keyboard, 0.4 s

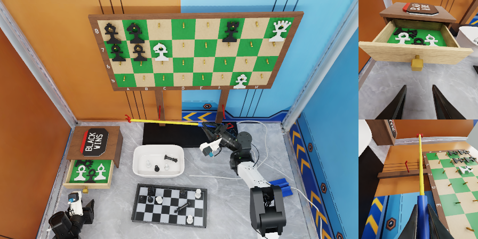R 100 883 578, -81 -11 57, 11 -99 -2, 18. L -410 1072 306, 2 50 86, 100 -6 1, 49. Camera 1129, -1 82 57, 100 1 0

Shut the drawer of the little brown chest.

R> d1 f2 w16 x18 L> d1 f3 w5
